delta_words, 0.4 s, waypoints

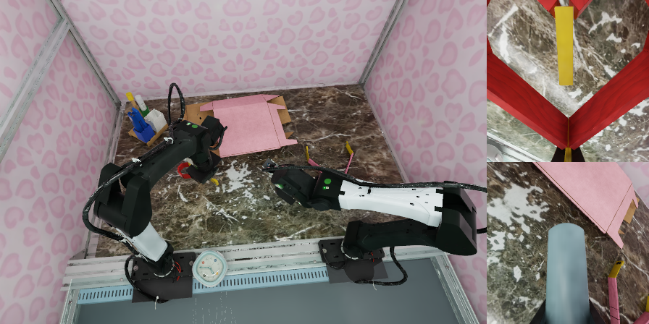R 114 741 386, -20 72 66, 63 -42 65, 34. L -138 768 408, 3 100 1, 61 -2 79, 3. Camera 869, -2 85 52, 100 3 0

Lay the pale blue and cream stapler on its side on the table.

R left 94 up 10 near 80 tipaway 17 ccw 9 tipright 1 close 34 L right 0 tipaway 0 close 3
